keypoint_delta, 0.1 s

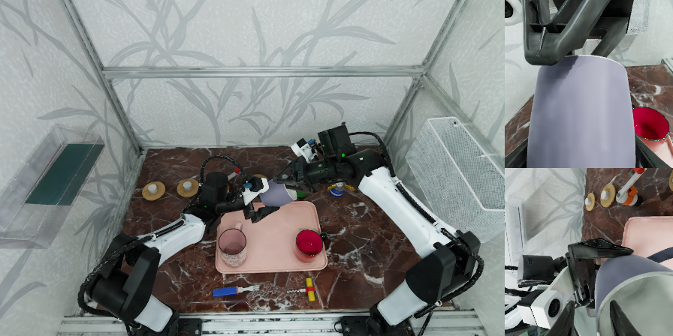R 80 590 440, -83 54 12, 55 83 10, 31. L 56 661 441, 94 17 29, 26 19 -95, 83. Camera 889, 0 77 64, 100 0 0

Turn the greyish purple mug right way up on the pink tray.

R500502502502504501498496500 L500500500490492539510508461
